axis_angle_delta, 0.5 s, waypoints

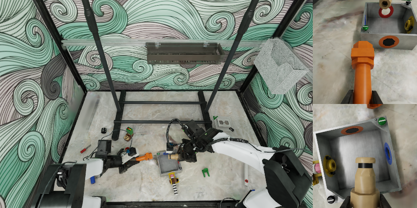R 230 -50 79, -1 43 -90, 100 -2 -2, 29. L 228 166 44, 24 -81 -53, -96 -28 -2, 21. Camera -52 74 844, 63 -1 -78, -1 -100 1

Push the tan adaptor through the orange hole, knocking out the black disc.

right position: -1.4 4.1 -1.9; rotation: 0.28 -0.08 0.96 12.4; gripper: 0.0
left position: -1.4 -2.2 0.2; rotation: -0.50 0.03 -0.86 5.8; gripper: 0.0
